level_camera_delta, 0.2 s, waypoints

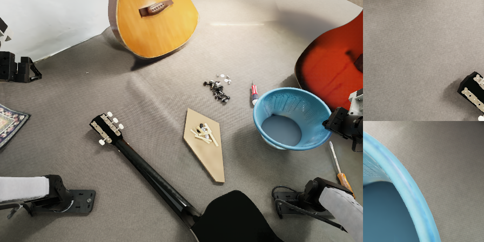R 461 544 295, 4 85 52, 88 22 -43, 7. L -438 395 365, -1 88 48, 100 2 -2, 92. Camera 707, 0 87 49, 100 0 0

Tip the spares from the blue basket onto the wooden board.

R498517496502509510493 L500500500500500500500
